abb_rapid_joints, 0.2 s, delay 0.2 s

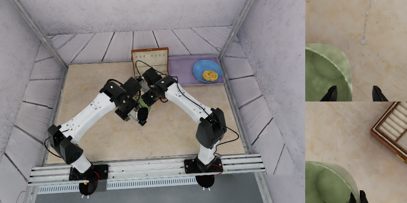R joints 37 105 96 -59 -13 -3, 326 -17 177, 17 39 -90, 69 -70 -18, 6. L joints -43 100 99 -81 5 92, 242 57 194, 4 -15 -99, -70 71 -14, 45. Camera -86 -35 944, 47 -2 -88, -5 -100 -1
T_ROB_R: MoveAbsJ [37.1,104.6,96.4,-58.7,-12.6,-3.3], vmax, fine, tool0;
T_ROB_R: g_MoveTo 6.4;
T_ROB_L: MoveAbsJ [-43.2,99.8,98.9,-81.1,4.9,92.2], vmax, fine, tool0;
T_ROB_L: g_MoveTo 45.3;

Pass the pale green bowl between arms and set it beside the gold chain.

T_ROB_R: MoveAbsJ [37.2,104.6,96.4,-58.7,-12.6,-3.4], vmax, fine, tool0;
T_ROB_R: g_MoveTo 0.6;
T_ROB_L: MoveAbsJ [-43.5,100.0,96.2,-76.5,4.3,92.0], vmax, fine, tool0;
T_ROB_L: g_MoveTo 0.2;
